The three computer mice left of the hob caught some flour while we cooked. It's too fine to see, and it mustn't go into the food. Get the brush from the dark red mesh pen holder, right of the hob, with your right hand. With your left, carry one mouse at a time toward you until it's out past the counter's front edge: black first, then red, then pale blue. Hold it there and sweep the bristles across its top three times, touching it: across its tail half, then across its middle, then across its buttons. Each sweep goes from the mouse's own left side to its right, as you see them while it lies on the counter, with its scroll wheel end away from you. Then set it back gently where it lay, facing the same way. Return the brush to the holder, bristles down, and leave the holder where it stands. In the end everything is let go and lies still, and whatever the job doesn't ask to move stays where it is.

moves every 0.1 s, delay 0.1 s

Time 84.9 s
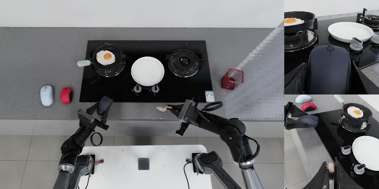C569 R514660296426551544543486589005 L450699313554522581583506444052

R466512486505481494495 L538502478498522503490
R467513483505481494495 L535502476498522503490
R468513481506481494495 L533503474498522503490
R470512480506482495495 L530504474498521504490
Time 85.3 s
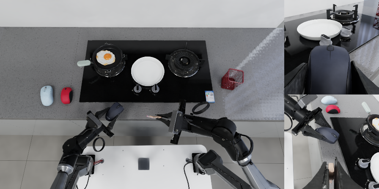C569 R504661287419552528520479596005 L461700305570525567567509426052

R471512480506483495495 L528505474497520504490
R472512479506483495495 L525506474497519504490
R473512478507483495495 L522506473496518504490
R476511479507484496495 L519507475496517504490
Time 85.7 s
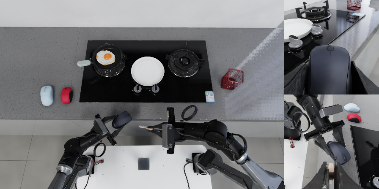C569 R497662278417553515501473596005 L469701296581528552551511415052

R479509482507487497495 L515507478496515504490
R481508486506489498495 L512506483496512503490
R484508491505492498495 L509505488496509502490
R486508494504494498495 L507504491496507502490
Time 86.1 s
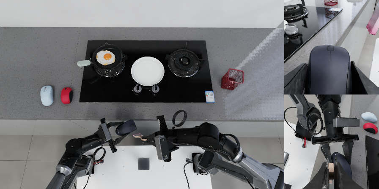C569 R492664270416555504484469594005 L473703288587531538536513407052

R487507496503495498495 L506504494496505502490
R488507497503496498495 L505504495496504502490
R489507499503497498495 L504504498496503502490
R489506500503497499495 L503504499496502502490
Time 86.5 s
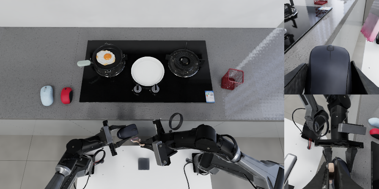C569 R490665266417555499477467592005 L475703284589532532529513405052

R489506500503497499495 L503503499496503501490
R489506499503497499495 L503504498496503501490
R489506500503498499495 L503503500496502501490
R490506503 L502504503497500502490
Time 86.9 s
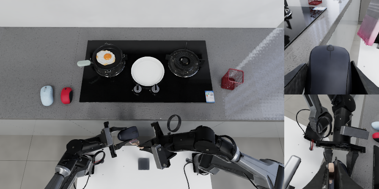C569 R489665263417555496473465590005 L475703281590533528524514404052

R491506506 L502503504497500501490
R492507507 L501503506496499501490
R492507507 L500503508496498501490
R494505505 L500503508496498501490
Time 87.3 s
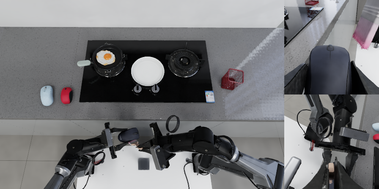C569 R488666263417555497473464589005 L476703280591533526523514404052

R497503503 L500504507496498501490
R499501501 L499504505497498501490
L499503504
L499501503
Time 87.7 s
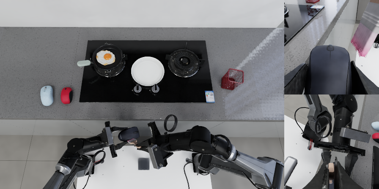C569 R487667264417556498473464589005 L476703281590534526524511403052

hold
hold
hold
hold
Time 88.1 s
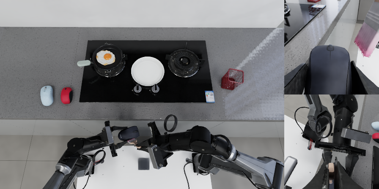C569 R487667264417556498473464589005 L476704282590535527524511404052

R488496509499500500495
R477492518498501500495
R474490519
R473497519497501499495
R471504518497501497495
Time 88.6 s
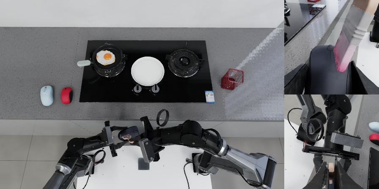C569 R480666270418557498473464590005 L476704282590535527524511404052

R475506515497501497495
R486507509497501497495
R495507504497500498495
R502502497
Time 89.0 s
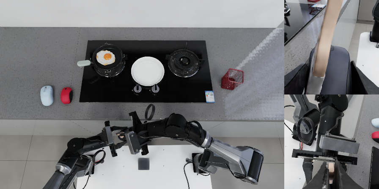C569 R472671274421562496472469591005 L476704282590535527524511404052

R506497492499499500495
R508497487499498500495
R509498483499497500495
R511499480498496500495
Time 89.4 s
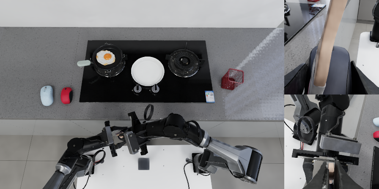C569 R471671274421561496471469590005 L476704282590535527524511404052

R512501480498496500495
R512503480498496499495
R511505480497495498495
R511496482498496501496
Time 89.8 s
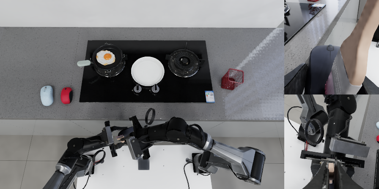C569 R473671269421561493468468589005 L476704282590535527524511404052

R512484484500497504496
R515480498501501505496
R516479511501505505496
R515488523500509503496
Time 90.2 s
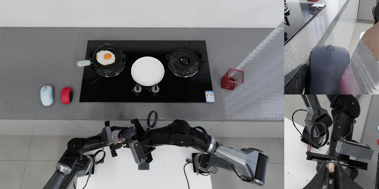C569 R475669267420559493468467589005 L476704282590535527524511404052

R513495530499510501496
R509502520498507499496
R506508509497503497496
R506508496497500497495
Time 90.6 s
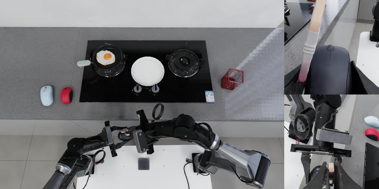C569 R477668276419558502477466591005 L476704282590535527524511404052

R507506490497498498495
R509505485498497499495
R510503481498496499495
R511503477498495499495
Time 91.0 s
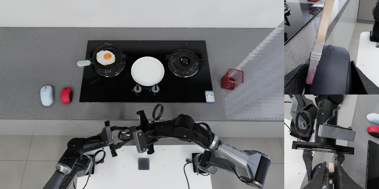C569 R478670275420560501476467591005 L476704282590535527524511404052

R511504476498495499495
R511506477498495498495
R511508479497495498496
R511497483499496501496
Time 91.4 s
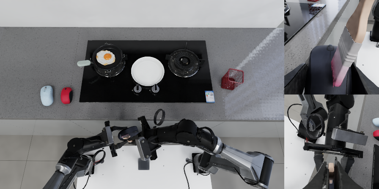C569 R480670269420559496472467590005 L476704282590535527524511404052

R511486486500497503496
R514485501500503504496
R518486517500508504496
R519495529499512501496
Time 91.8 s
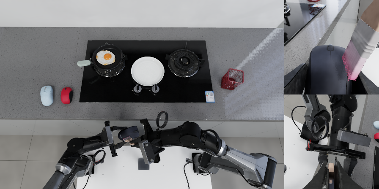C569 R483667269418557499475465590005 L476704282590535527525511404052

R518506534498514498496
R513508522497509498496
R509511510497505497495
R505513502496502497495
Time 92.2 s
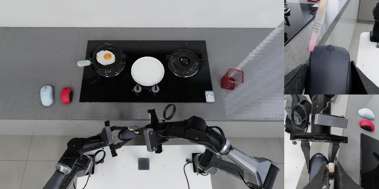C569 R486669278419558508485465593005 L476704282590535527525511404052

R505511495496500497495
R507508490497499498495
R508506485498497499495
R510506480498496499495
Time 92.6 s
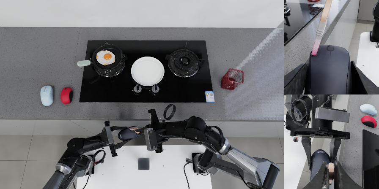C569 R487671278420559508484467593005 L476704282590535527525511404052

R511507477498495499495
R511508475498494499495
R510510476498494498495
R509511478497494498495
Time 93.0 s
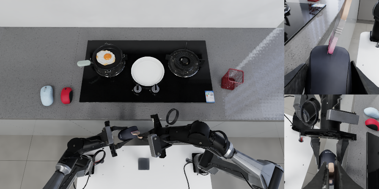C569 R489671273419558505481466592005 L476704282590535527524511404052

R501492479499494502496
R493473480502492506495
R494474485501494506496
R497484492500497503495
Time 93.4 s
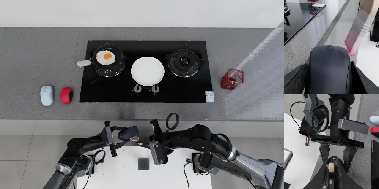C569 R489668267417556500476463590005 L476704282590535527524511404052

R500496495
R500499496
R501499497
R501499497
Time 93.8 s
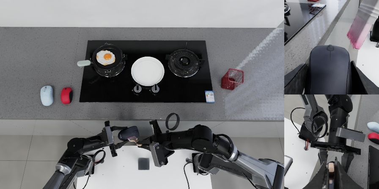C569 R488666266416554500475462589005 L476704282590535527525511404052

R500499497
R500499498
hold
hold
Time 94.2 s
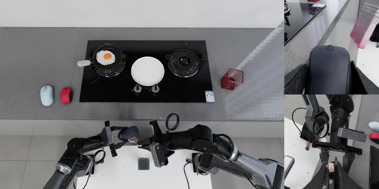C569 R488666266416555499475463589005 L476704282590535527525511404052

hold
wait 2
L495496514501493498490
L489492528502486495490
L490493525502487496490
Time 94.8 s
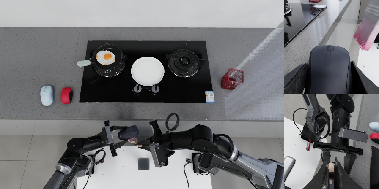C569 R488666265416554498475464590005 L475702285589532532530511405052

L487495527502486496490
L484496530501484497490
L478496535501480496490
L474498537500477496490
